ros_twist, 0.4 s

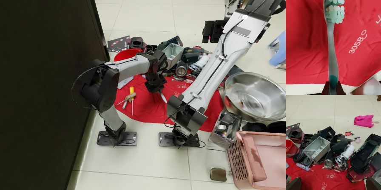R 262 -253 434, 88 0 -48, 0 -100 -1, 92. L 228 -63 110, 6 -34 -94, 38 -86 34, 10. Camera -251 0 730, 59 4 -81, 3 -100 -2

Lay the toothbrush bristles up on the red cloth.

right_twist: {linear: {x: 0.000, y: 0.000, z: 0.000}, angular: {x: 0.00, y: 0.00, z: 0.00}}
right_gripper: {position: 0.092}
left_twist: {linear: {x: -0.018, y: -0.091, z: -0.064}, angular: {x: -0.07, y: -0.20, z: -0.43}}
left_gripper: {position: 0.000}
